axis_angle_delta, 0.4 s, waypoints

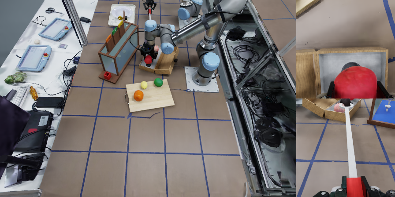R 432 -372 96, -3 84 -55, 100 4 2, 25. L 433 249 88, 0 0 -100, 94 -34 0, 61. Camera 457 1128 1017, -2 -49 -87, -100 -2 4

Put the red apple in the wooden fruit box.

right position: 0.0 0.0 0.0; rotation: 0.05 -0.09 0.99 0.1; gripper: 0.1
left position: -0.2 0.0 -3.0; rotation: 0.71 -0.02 0.71 0.7; gripper: 2.2
